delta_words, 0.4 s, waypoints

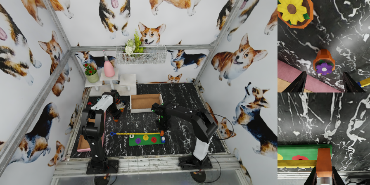R 174 840 332, 1 96 -29, 100 0 4, 24. L -189 824 453, 1 100 -3, 74 -3 -67, 61. Camera 895, 0 76 65, 100 0 0

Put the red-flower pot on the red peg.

R right 3 down 12 away 5 tipaway 1 tipright 1 close 24 L left 13 up 26 away 84 tipaway 11 cw 1 tipright 8 open 9
